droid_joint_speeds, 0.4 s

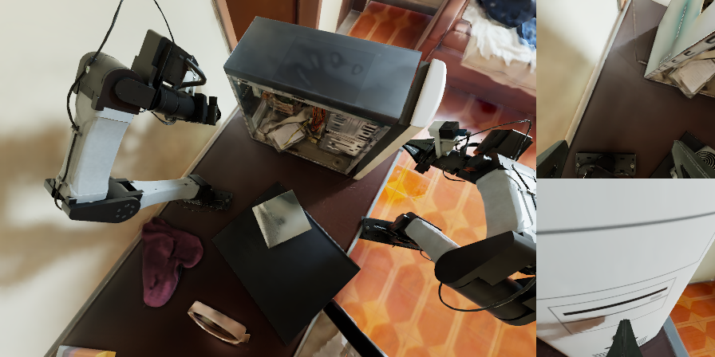R joints -24 63 37 -39 -71 -65, 249 -286 181, 51 81 -30, 85 -53 3, 0. L joints -26 65 91 -91 -12 -24, 196 292 295, 45 1 -89, 2 -100 0, 92. Camera -79 -2 713, 27 16 -95, 20 -97 -11

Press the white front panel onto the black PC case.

[0.25, 0.08, -0.07, 0.44, -0.06, 0.27, 1.00, 0.00, 0.00, 0.00, 0.00, 0.00, 0.00, 0.00]
